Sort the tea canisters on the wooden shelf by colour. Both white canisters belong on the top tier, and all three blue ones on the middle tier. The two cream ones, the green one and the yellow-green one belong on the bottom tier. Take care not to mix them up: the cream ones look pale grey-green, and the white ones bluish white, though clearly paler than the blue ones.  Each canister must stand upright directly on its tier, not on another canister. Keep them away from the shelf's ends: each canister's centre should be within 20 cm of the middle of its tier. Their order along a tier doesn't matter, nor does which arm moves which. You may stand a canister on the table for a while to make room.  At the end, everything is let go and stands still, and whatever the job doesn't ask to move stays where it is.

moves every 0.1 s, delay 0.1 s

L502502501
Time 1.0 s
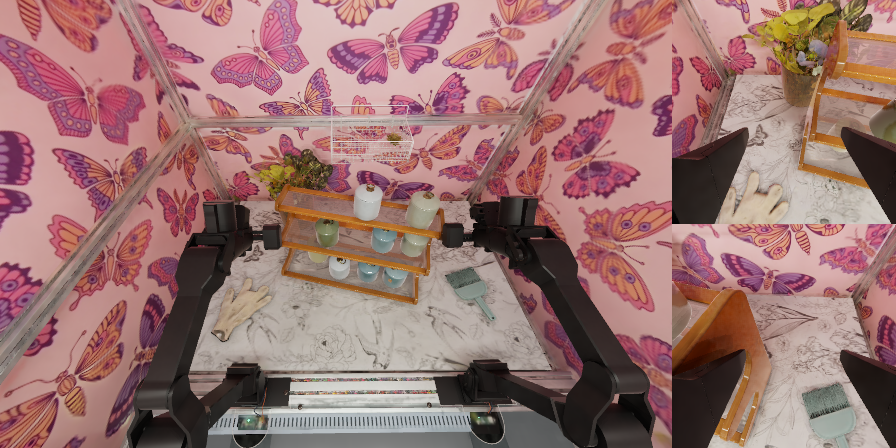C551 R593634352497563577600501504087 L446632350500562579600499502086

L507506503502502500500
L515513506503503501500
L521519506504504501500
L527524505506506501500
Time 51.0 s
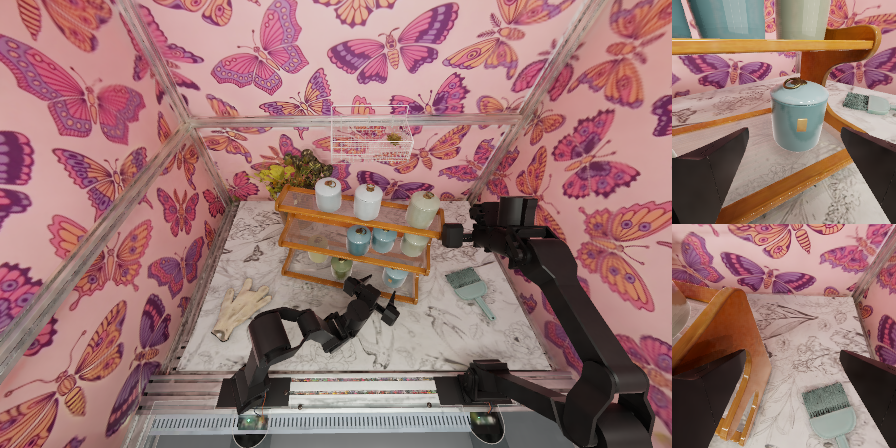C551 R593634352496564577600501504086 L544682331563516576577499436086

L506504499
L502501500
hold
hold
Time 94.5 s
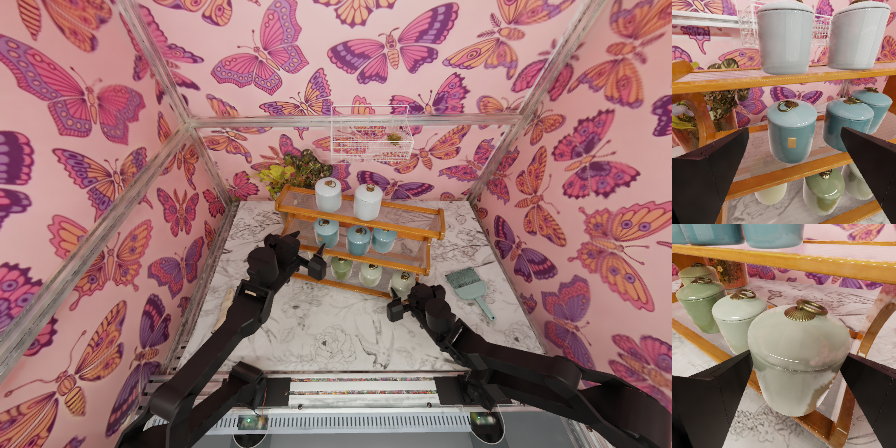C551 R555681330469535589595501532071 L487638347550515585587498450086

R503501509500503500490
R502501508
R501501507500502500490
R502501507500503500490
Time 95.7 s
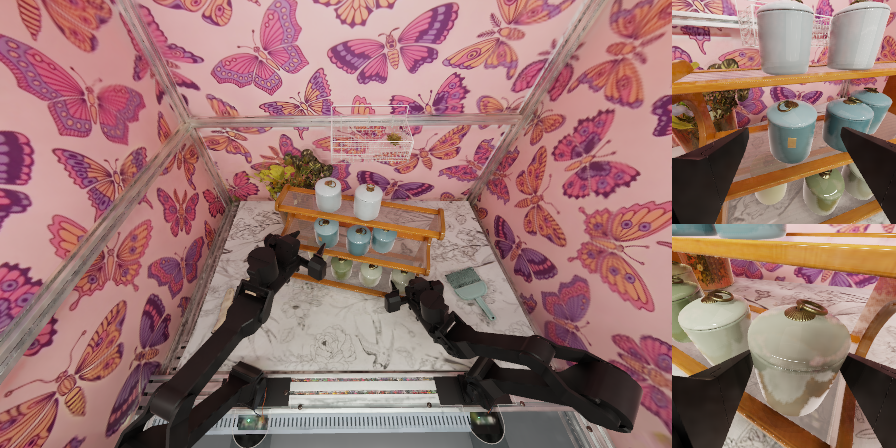C551 R557683336477535591597501525071 L487638347550515585587498450086

R501502502
R500504501
R500504501
R499504500
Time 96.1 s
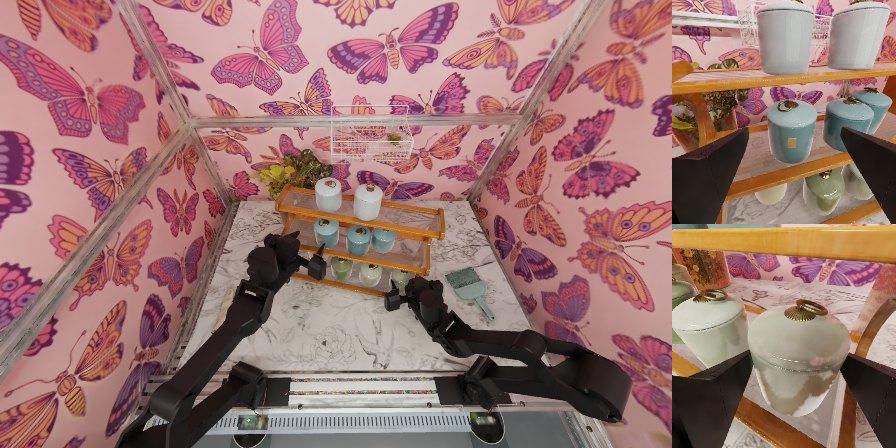C551 R557684337477535591597501524071 L487638347550515585587498450086

R500506500
R500504500
hold
hold
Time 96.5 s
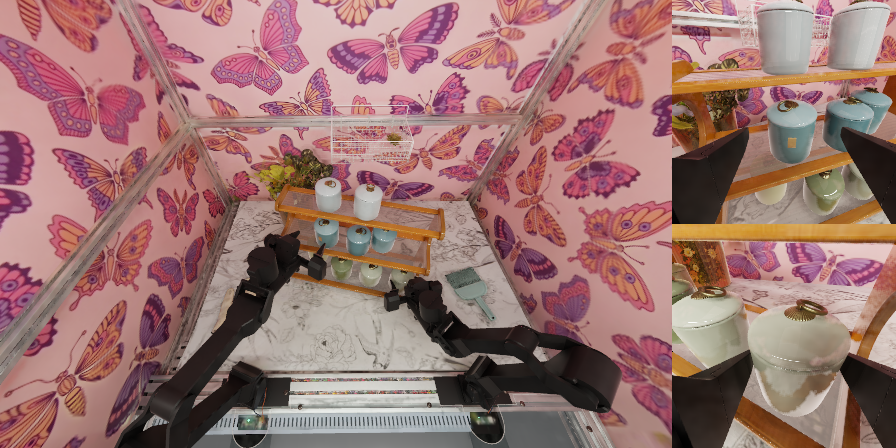C551 R557685337477534591597502524071 L487638347550515585587498450086

hold
hold
R500501499500500499516
R500501500500500500516
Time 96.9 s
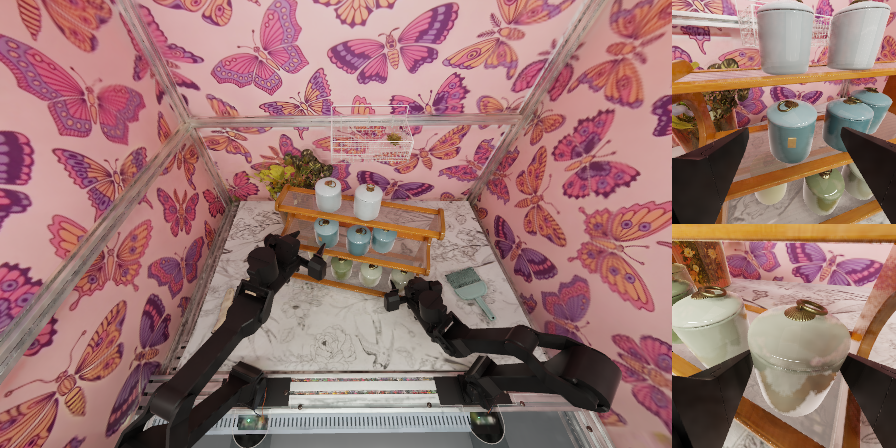C551 R557685337477534591597502524072 L487638347550515585587498450086

R500501500500500500513
hold
hold
hold
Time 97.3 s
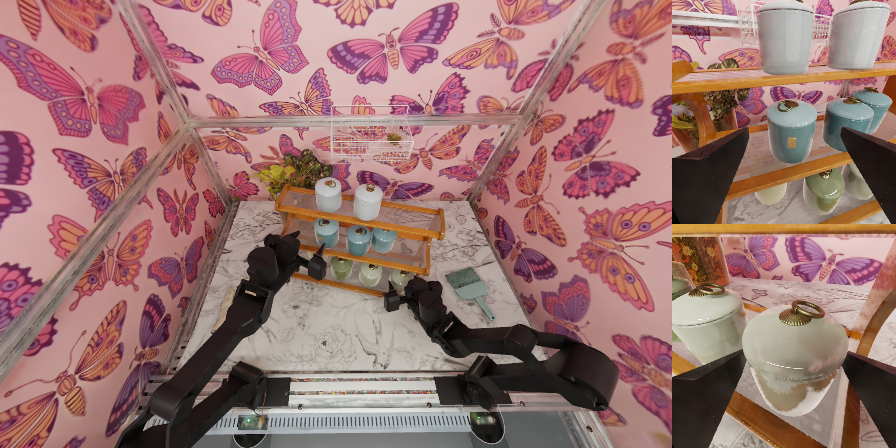C551 R557686337477534591597501524085 L487638347550515585587498450086

hold
R500495493500498500500
R501490486500496500500
R500487481500495500500
R500487480500494499500
R500483474500492500500
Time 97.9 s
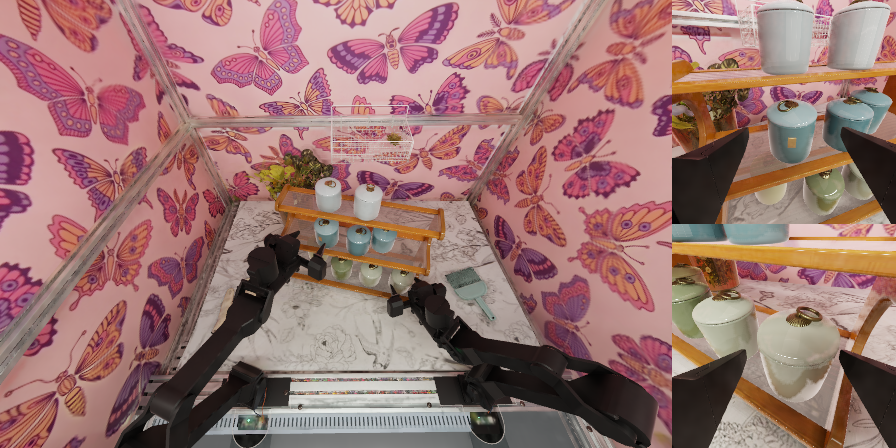C551 R557682332472534590596502529085 L487638347550515585587498450086

R501479468500490500500
R500481467499490499500
R500482470499491499500
R500489483500495500500
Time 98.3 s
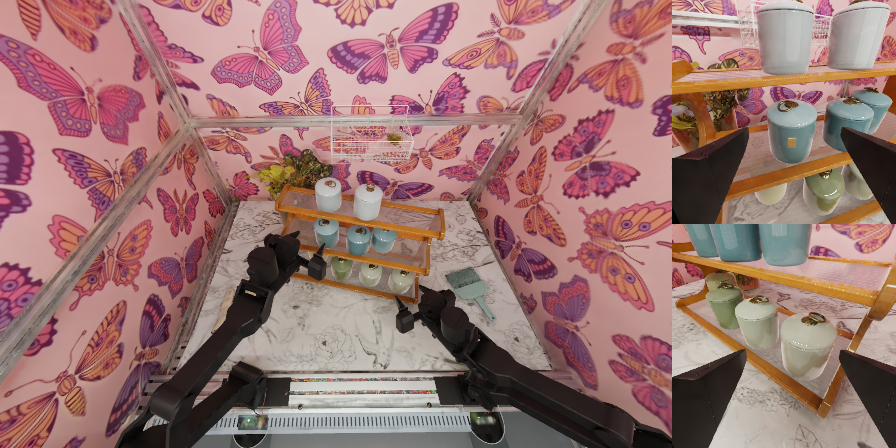C551 R557674320461535585591501541085 L487638347550515585587498450086

R500495495
R500497501
hold
hold
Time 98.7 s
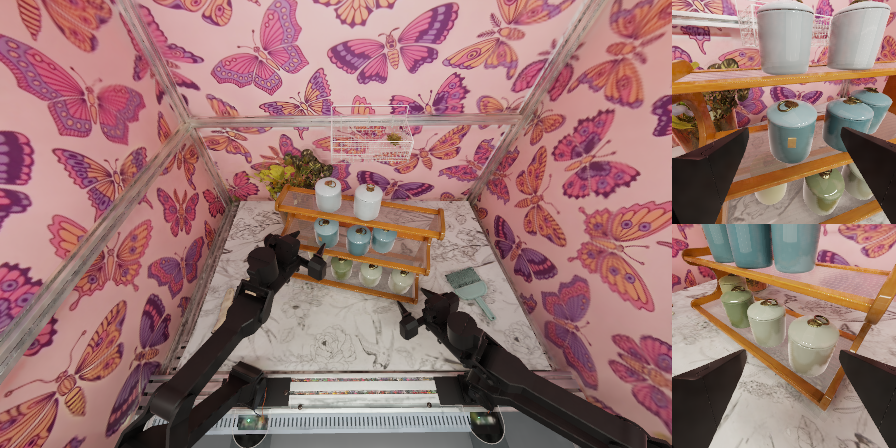C551 R557672317458534584590501544085 L487638347550515585587498450086

hold
hold
hold
hold
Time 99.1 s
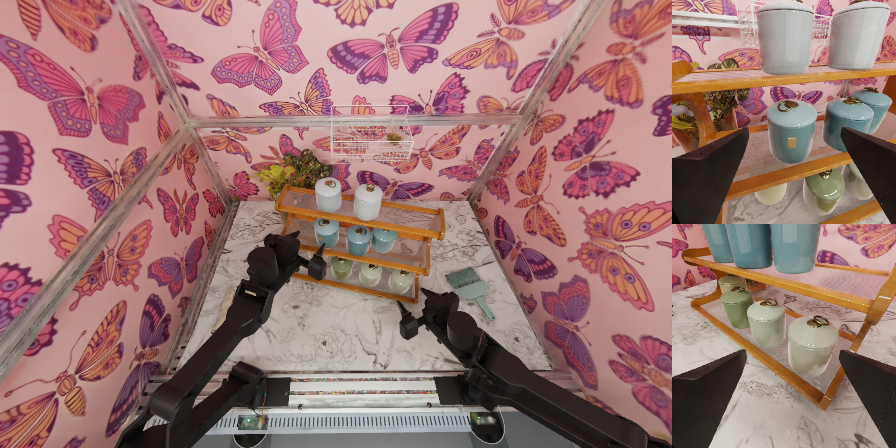C551 R557672317458534584590501544085 L487638347550515585587498450086

hold
hold
hold
hold
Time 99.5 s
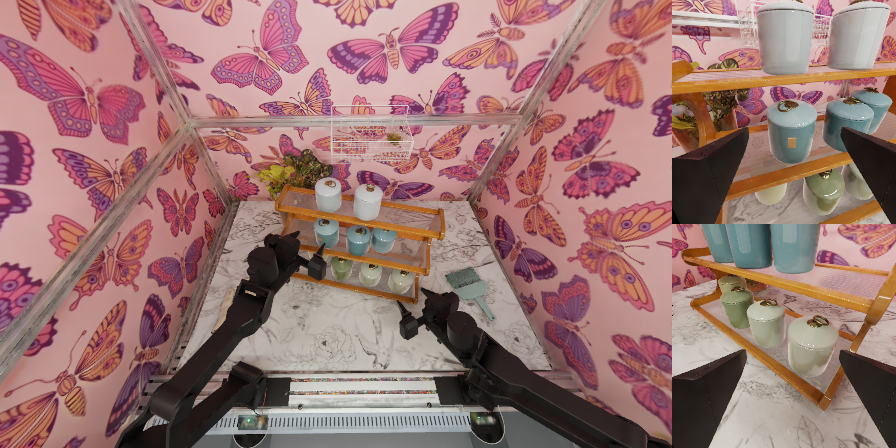C551 R557672317458534584590501544085 L487638347550515585587498450086

hold
hold
hold
hold
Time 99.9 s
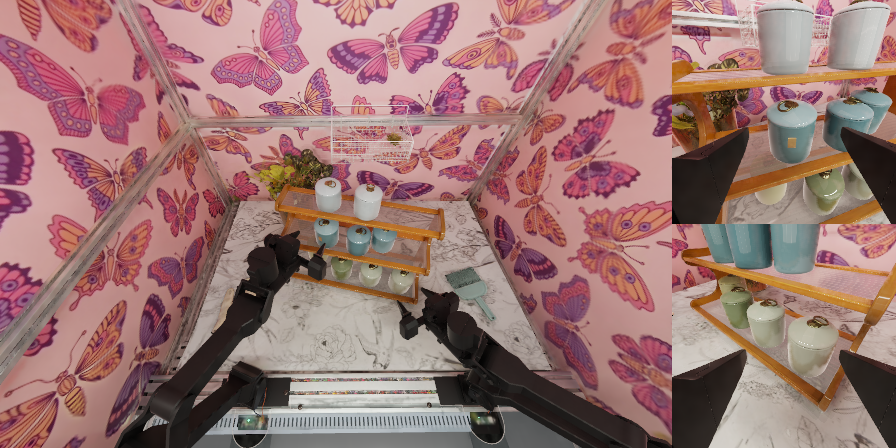C551 R557672317459534584590501544085 L487638347550515585587498450086

done
